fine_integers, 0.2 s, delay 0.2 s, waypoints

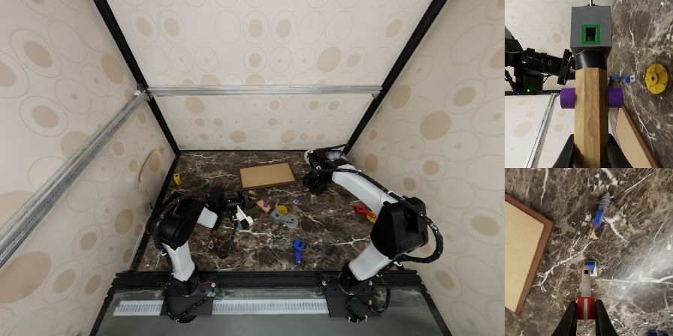R 364 -207 128, 26 5 -97, -77 -59 -23, 15. L 298 37 141, 17 -98 -5, -1 5 -100, 28. Camera -55 64 799, 63 -1 -77, -1 -100 0
36375,-20670,12818,-26521,13283,-3122,1496,29848,3741,14117,-1854,21815,-20824,2777

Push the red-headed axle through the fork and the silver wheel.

31348,-16376,17350,-25506,13370,56,0,29755,3711,14150,-1751,21789,-20965,0
